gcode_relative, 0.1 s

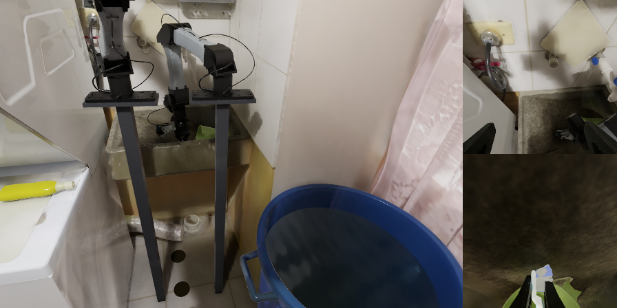R 305 -10 -84, 18 -3 -98, 98 9 17, 14. L 276 197 480, 85 -1 -53, 0 -100 2, 92. Camera -805 -38 550, 83 -16 -54, -17 -99 4

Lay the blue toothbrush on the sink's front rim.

T1 G91 G1 X-2.9 Y7.6 Z4.5 A-0.1 B0.2 C0.0 S8.6
